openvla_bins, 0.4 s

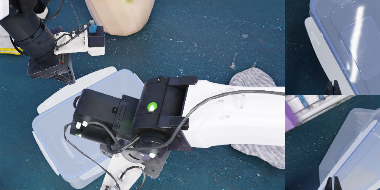R -24 102 645, -18 28 94, -88 -48 -2, 0. L -148 -34 729, 35 56 75, 11 77 -62, 0. Camera 731, 0 -50 -86

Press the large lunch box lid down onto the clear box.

128 128 127 128 128 127 0 127 128 128 128 128 128 0
